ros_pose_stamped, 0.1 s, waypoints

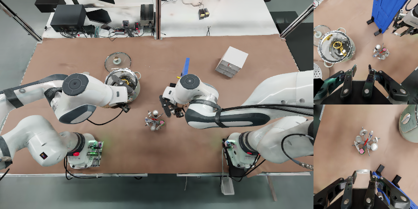R 189 -81 181, -1 6 -100, 92 38 1, 44. L 185 199 290, 18 -16 -97, -66 -75 -1, 43. Camera -51 22 935, 35 1 -94, 0 -100 -1
right_pose: {position: {x: 0.1890, y: -0.0813, z: 0.1807}, orientation: {x: -0.555, y: -0.831, z: -0.021, w: 0.019}}
right_gripper: {position: 0.0439}
left_pose: {position: {x: 0.1854, y: 0.1994, z: 0.2904}, orientation: {x: 0.928, y: -0.353, z: 0.115, w: 0.040}}
left_gripper: {position: 0.0431}

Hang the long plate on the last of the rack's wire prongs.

right_pose: {position: {x: 0.1966, y: -0.0533, z: 0.1553}, orientation: {x: -0.565, y: -0.824, z: -0.021, w: 0.039}}
right_gripper: {position: 0.0036}
left_pose: {position: {x: 0.1858, y: 0.1991, z: 0.2900}, orientation: {x: 0.928, y: -0.353, z: 0.115, w: 0.040}}
left_gripper: {position: 0.0435}
